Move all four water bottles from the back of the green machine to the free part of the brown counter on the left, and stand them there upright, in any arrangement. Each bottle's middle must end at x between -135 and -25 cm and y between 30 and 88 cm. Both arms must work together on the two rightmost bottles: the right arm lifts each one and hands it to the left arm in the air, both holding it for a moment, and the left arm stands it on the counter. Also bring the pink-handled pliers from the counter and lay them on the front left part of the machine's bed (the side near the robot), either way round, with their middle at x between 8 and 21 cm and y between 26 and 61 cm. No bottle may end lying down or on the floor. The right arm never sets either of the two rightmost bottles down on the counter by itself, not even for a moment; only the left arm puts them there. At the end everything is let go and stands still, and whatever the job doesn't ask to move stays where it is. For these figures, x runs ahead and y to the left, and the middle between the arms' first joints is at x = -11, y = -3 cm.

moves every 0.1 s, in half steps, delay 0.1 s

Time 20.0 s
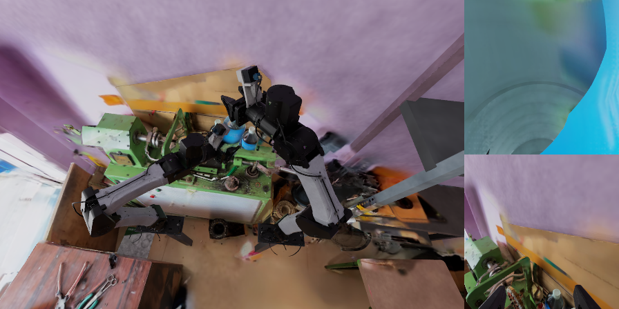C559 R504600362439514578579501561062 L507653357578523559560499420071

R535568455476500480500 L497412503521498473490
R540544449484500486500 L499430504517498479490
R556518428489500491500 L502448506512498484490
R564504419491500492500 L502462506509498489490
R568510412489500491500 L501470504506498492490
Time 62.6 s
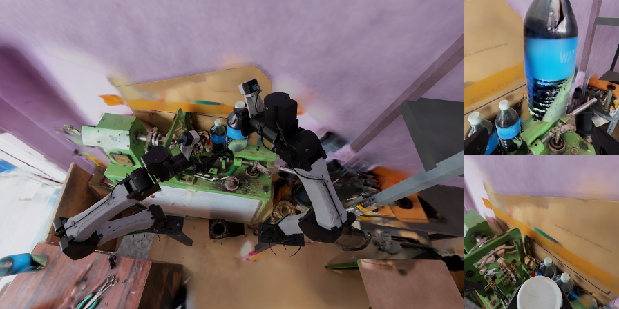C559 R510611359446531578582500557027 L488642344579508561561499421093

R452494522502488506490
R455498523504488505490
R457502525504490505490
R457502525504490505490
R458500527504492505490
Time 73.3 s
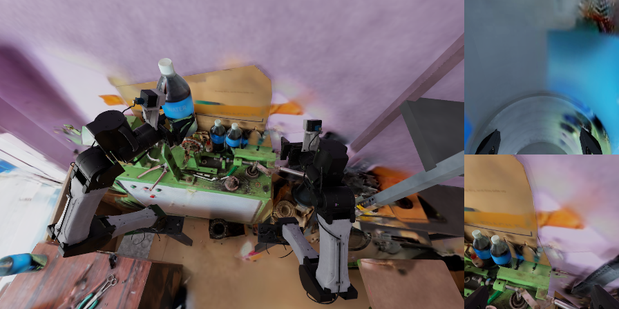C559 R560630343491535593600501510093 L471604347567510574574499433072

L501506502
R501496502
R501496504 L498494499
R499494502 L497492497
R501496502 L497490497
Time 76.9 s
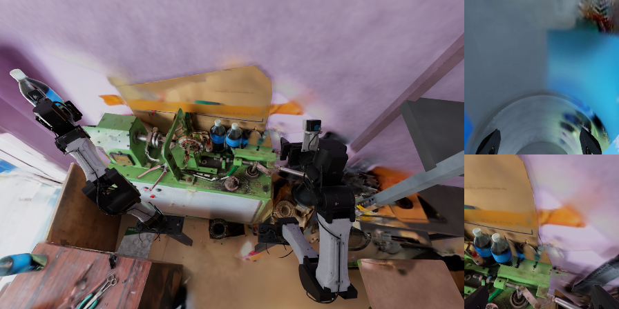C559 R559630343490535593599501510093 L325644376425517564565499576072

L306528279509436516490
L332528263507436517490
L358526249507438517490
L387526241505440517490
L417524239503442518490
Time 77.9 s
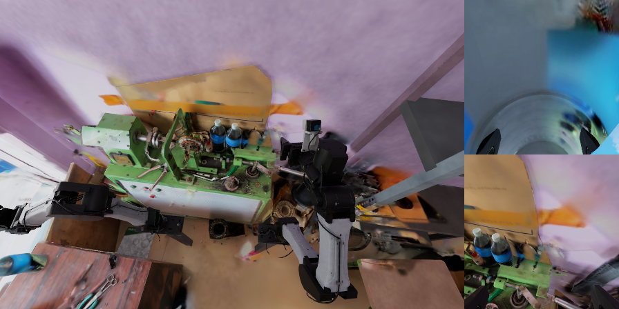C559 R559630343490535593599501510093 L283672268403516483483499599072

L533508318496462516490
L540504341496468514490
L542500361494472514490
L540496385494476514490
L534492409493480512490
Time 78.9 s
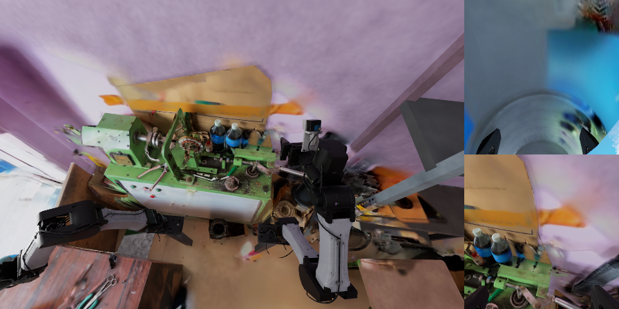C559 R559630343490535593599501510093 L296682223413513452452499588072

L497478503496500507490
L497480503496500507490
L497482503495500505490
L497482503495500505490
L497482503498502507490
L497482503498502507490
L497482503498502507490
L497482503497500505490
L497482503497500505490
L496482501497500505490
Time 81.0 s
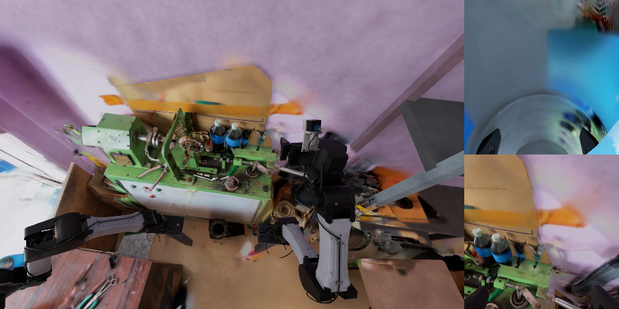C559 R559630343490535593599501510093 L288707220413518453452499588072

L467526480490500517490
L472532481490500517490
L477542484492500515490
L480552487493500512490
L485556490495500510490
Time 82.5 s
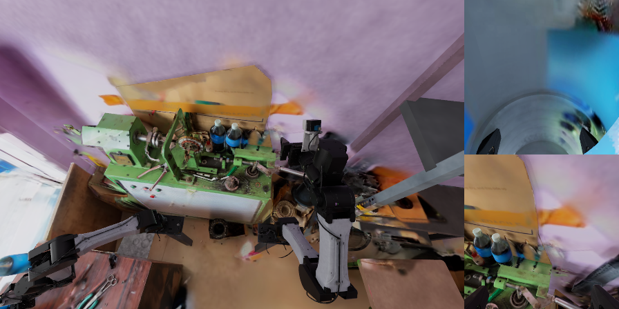C559 R559630343490535593599501510093 L282742216412510453453499588072

L502524499
L504530499
L504530501501500498523
L504530501501500498523
L507532502503500495520
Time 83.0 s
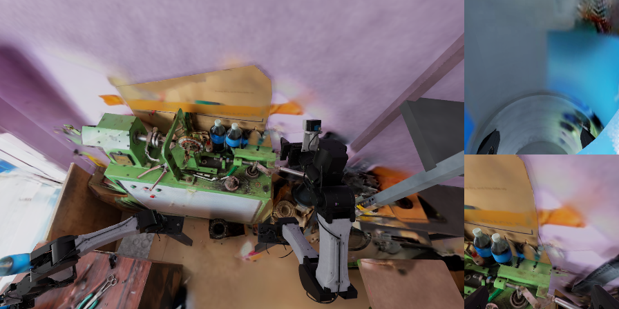C559 R559630343490535593599501510093 L280734215412495453453500588093

L514592506513500473500
L519644507525500456500
L516660506527498449500
L516660506527498449500
L511648503526500453500
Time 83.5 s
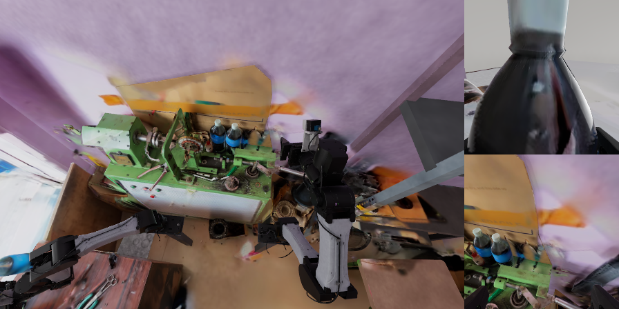C559 R559630343490535593599501510093 L281729216413487453453500588093

L524620512525500456500
L541598521523500458500
L566554535525500456500
L573480537523500458500
L569406537517500466500
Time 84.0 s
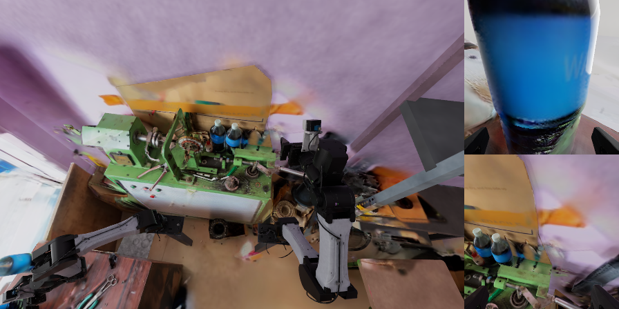C559 R559630343490535593599501510093 L293743222413513453453499588093

L562376534515500471500
L565394538515500471500
L573432544519500465500
L574456548521500463500
L575460551521502463500
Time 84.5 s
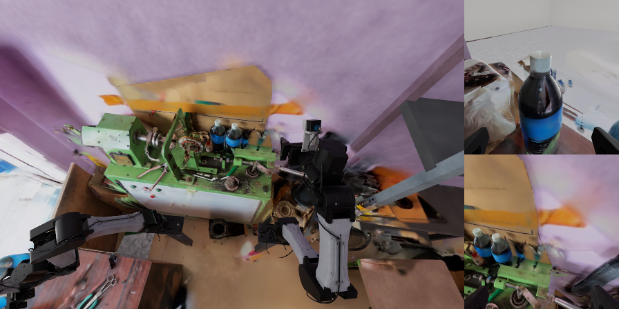C559 R559630343490535593599501510093 L305708229413514453453500588093

L571450552519502465500
L569446553519504465500
L567444552519504465500
L567454552519504463500
L563458553520504461500
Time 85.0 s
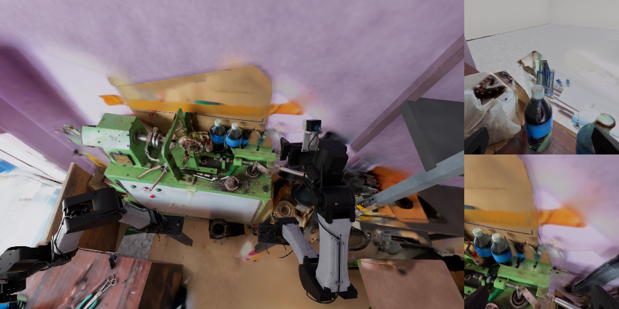C559 R559630343490535593599501510093 L316681237412516454454500589093

L557450552519504463500
L552434550517506466500
L552428550516506468500
L541476536516504468500
L530526527515502466500
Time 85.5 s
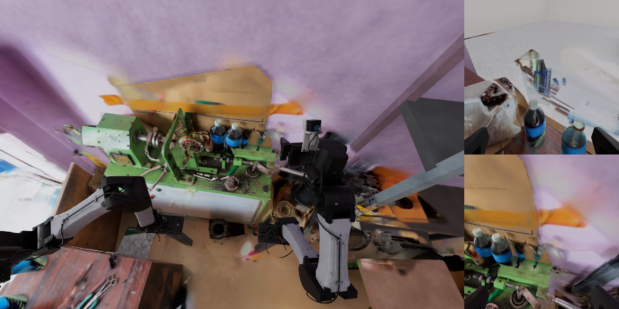C559 R559630343490535593599501510093 L323655245411517457456500590093

L521566515517502466500
L515568510516500468500
L513554509513500473500
L511546509512500476500
L510540507509500481500
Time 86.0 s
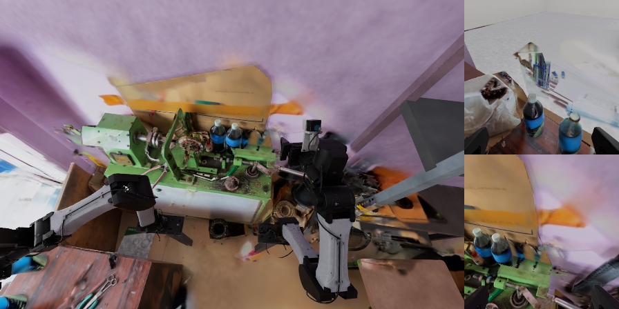C559 R559630343490535593599501510093 L325659246413526458457499590093

L508532506508500483500
L507530504506500486500
L507522502505500488500
L505516503504500493500
L502512501
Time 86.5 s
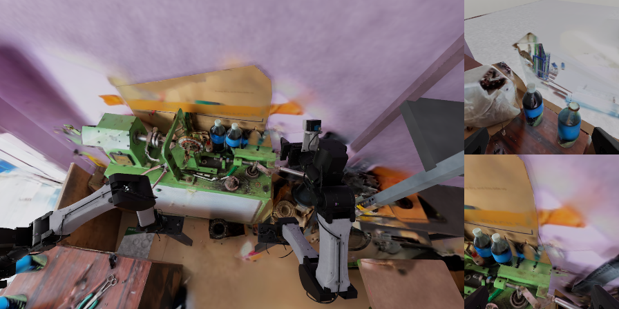C559 R559630343490535593599501510093 L326662247415532459457499590093

L500506500
hold
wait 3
L497496503
L494496514499504502500
L484494532499510502500
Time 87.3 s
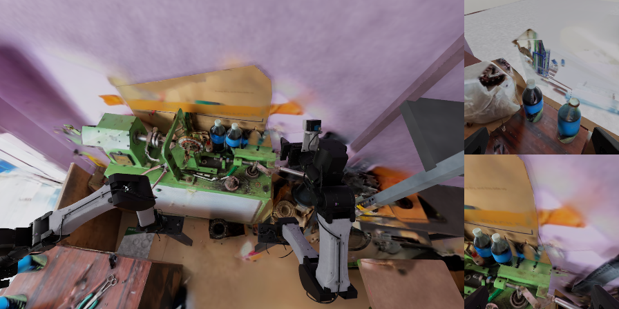C559 R559630343490535593599501510093 L326663248415534460457499591093

L476492548499514502500
L470490569499520502500
L466486587499524502500
L463484604499530502500
L464482621501534502500
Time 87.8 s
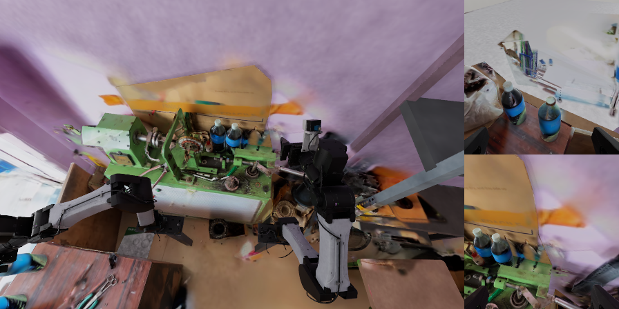C559 R559630343490535593599501510093 L319662263409533473472499596093

L469486638500538500500
L476488655500540500500
L484488671500544500500
L496486682500548500500
L511484690500550500500
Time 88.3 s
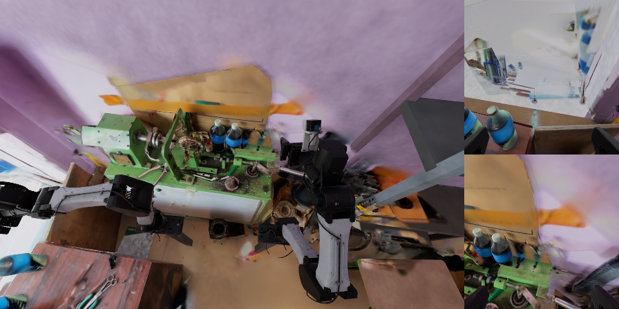C559 R559630343490535593599501510093 L314659298405532503503500600093

L527484698500552500500
L547484707500554500500
L566484710499556498500
L588484708499558498500
L610482702500560500500
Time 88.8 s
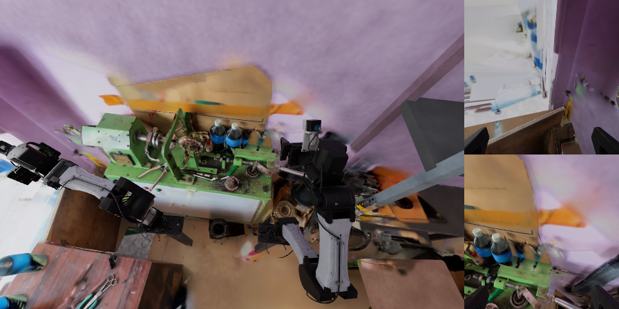C559 R559630343490535593599501510093 L325654344415531543545500589093

L630484694500560500500
L653484685499562498500
L672482671499562498500
L688482654500562500500
L702484634500562500500
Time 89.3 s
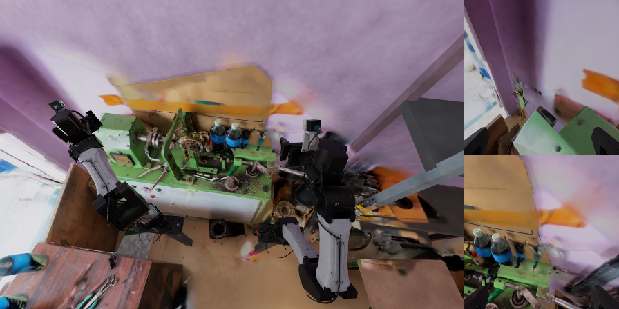C559 R559630343490535593599501510093 L359650385444530578581500558093

L713486614498562499500
L724484592498562499500
L730484570500562500500
L731486544500560500500
L729488522498560501500
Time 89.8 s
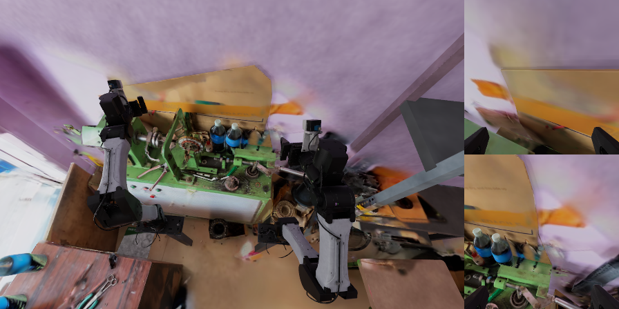C559 R559630343490535593599501510093 L409646405487529595599500513093

L723482501500558500500
L715482482500556500500
L706486464498554501500
L694488451498552501500
L680490438498548501500
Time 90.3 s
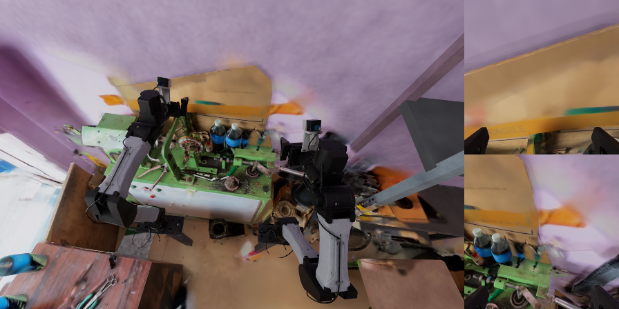C559 R559630343490535593599501510093 L457642401529528592596499470093

L665492428498546501500
L648492422498542501500
L631490421498540501500
L613490422500536500500
L597492424500532500500
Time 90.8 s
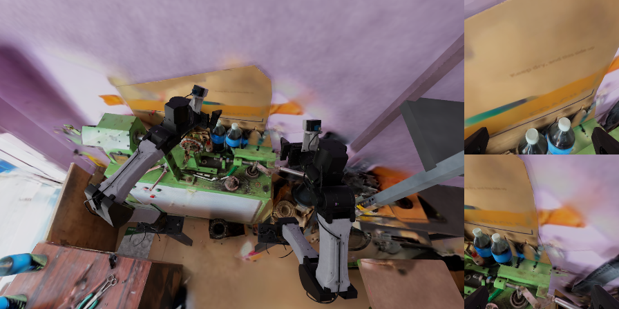C559 R559630343490535593599501510093 L490639384557528577581499441093

L582496431498528501500
L565494438498524501500
L550494450500518500500
L535498461500514500500
L522500475500508500500
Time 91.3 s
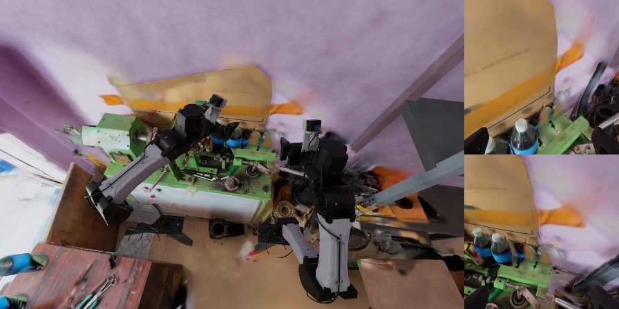C559 R559630343490535593599501510093 L505638372569528566569499428093

L509500489
hold
hold
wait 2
L501528510500486500500
L504556522500472500500
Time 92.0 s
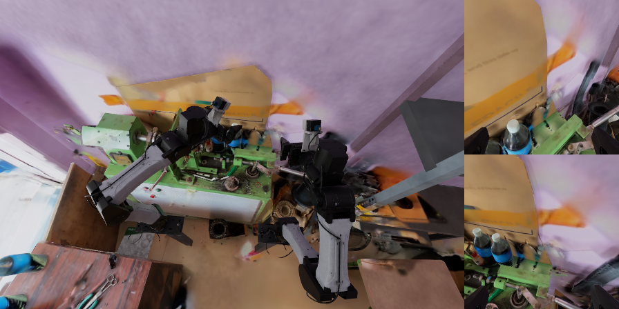C559 R559630343490535593599501510093 L506638370570528566568499427093

L505562524500470500500
L500572535501460498500
L496568545505454495500
L494556539507458494500
L495560541507456494500
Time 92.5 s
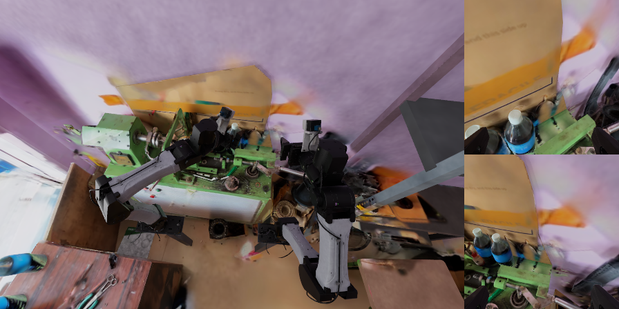C559 R559630343490535593599501510093 L509653373556530577581501441093

L494560543509452493500
L491550536509458493500
L492562538507454494500
L488564537507452494500
L488554532507456494500
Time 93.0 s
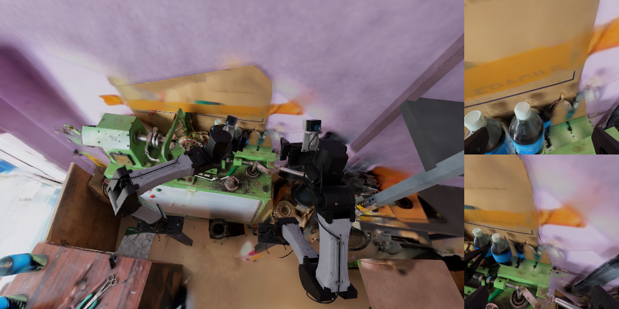C559 R559630343490535593599501510093 L511664379537526589592502461093

L485558529505460496500
L482550526505462496500
L483546521505466496500
L486544516503470497500
L487532512503476497500
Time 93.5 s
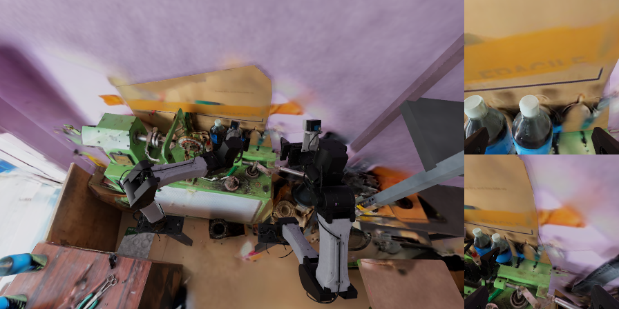C559 R559630343490535593599501510093 L512675383519525595598502479093

L487524512503478497500
L488518510503482497500
L491518511504482499500
L493516510504484499500
L495514510504484499500
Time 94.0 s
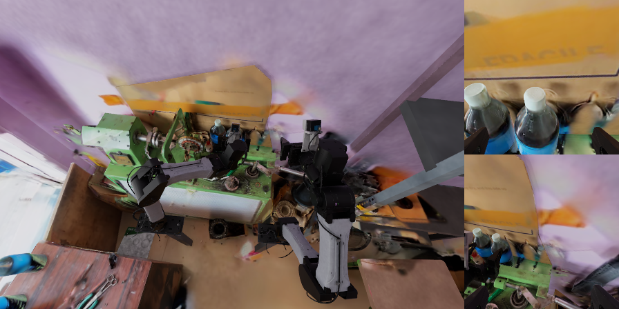C559 R559630343490535593599501510093 L511680385511524596599502488093

L494512508504486499500
L493506506503488497500
L493502504503490497500
L495498504502492499500
L495498504502494499500
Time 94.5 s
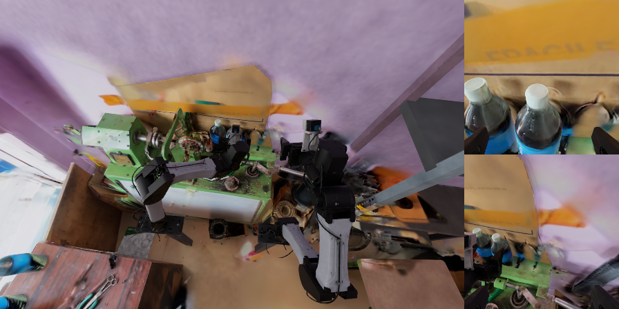C559 R559630343490535593599501510093 L511681386507523597600501493093

L496502501
L494506502
L496506501
L496504501
hold
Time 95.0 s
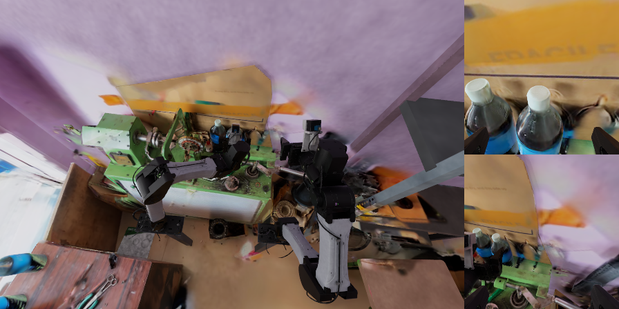C559 R559630343490535593599501510093 L510681386505522597600502495093

hold
hold
hold
L499512527500500500489
L501524554500500500489
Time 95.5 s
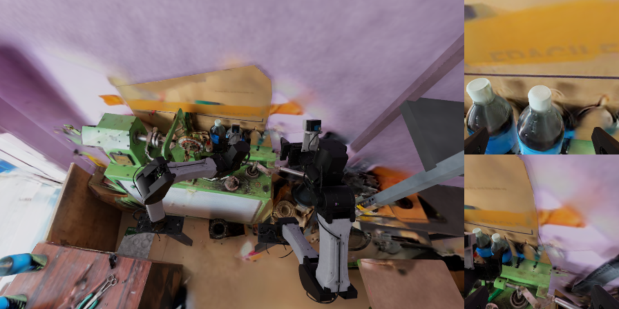C559 R559630343490535593599501510093 L510681386505522597600501495089

L503530568500502500493
L501526575500502500487
L505512567500506500488
L511500553502508499484
L510496543502508499490
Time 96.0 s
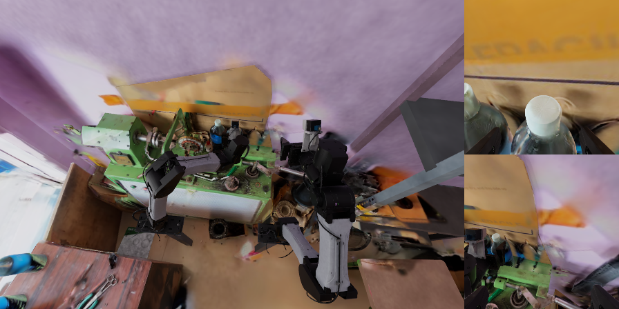C559 R559630343490535593599501510093 L510687398503523597600501497067

L507498531502506499494
L507500525
L505500517501504502460
L502500514501504502460
L501498512501504502460
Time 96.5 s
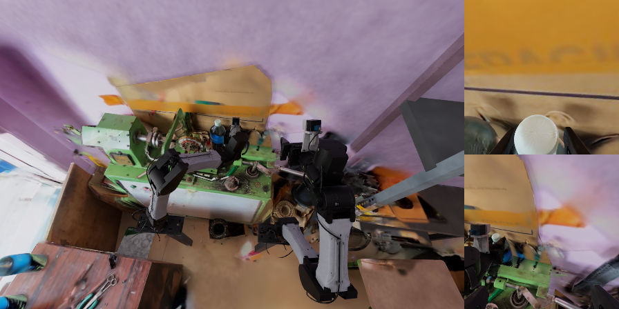C559 R559630343490535593599501510093 L511687402503522597600501497029

L503498510499506502471
L503500510498506501472
L503500510498506501473
L500500508499504502473
L503490510504502501490
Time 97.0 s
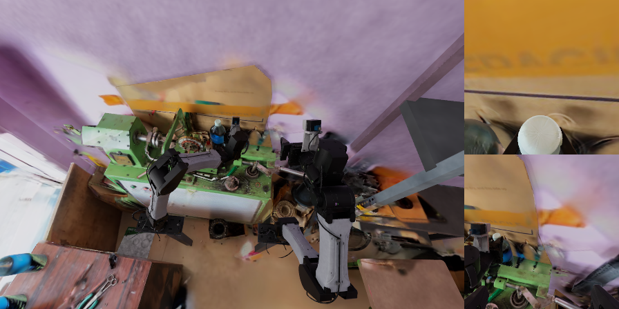C559 R559630343490535593599501510093 L511687402505522597600501495027

L503478512510500499490
L505466509512500499490
L505452509514498498490
L505436509513498496490
L505418509515498496490
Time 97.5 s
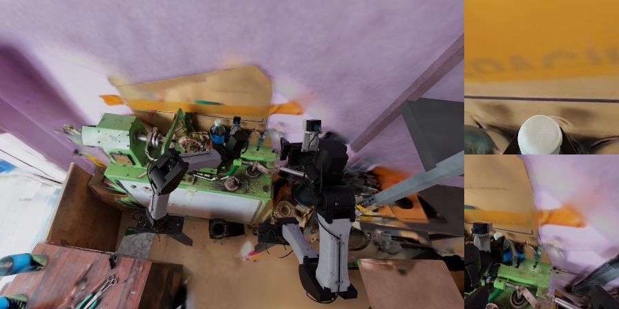C559 R559630343490535593599501510093 L512687403506522597600503493027

L505396509515498494490
L504376507516496491490
L502348508519496486490
L498350507524494481490
L495352505528492475490
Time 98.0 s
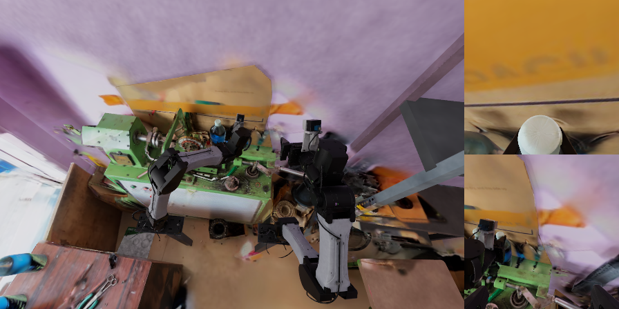C559 R559630343490535593599501510093 L514686403507529595598513489027

L493330504531490470490
L491330505531490468490
L491332505532488468490
L488342503534488465490
L487344504534488465490
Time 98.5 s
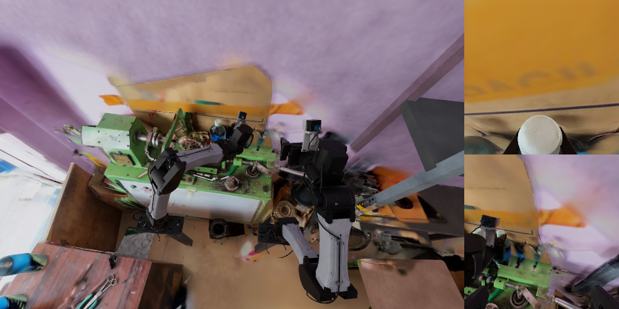C559 R559630343490535593599501510093 L515684404507531595598515487027

L487344504536488465490
L487344504536488465490
L487348504536488465490
L487352504534488465490
L487324504534488465490
